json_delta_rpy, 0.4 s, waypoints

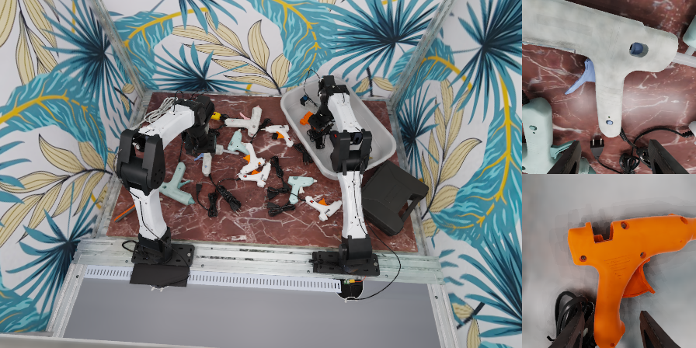R 561 -234 31, 22 6 -97, 72 -68 12, 50. L 357 209 86, -1 -1 -100, 6 -100 1, 57. Camera -188 -31 951, 48 2 -88, 5 -100 0

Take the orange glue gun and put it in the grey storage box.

{"right": {"position": {"x": -0.1, "y": 0.0, "z": -0.4}, "grip": 0.55}, "left": {"position": {"x": 1.4, "y": -2.1, "z": -70.8}, "rotation": {"roll": 0.3, "pitch": 0.5, "yaw": -0.2}, "grip": 0.63}}
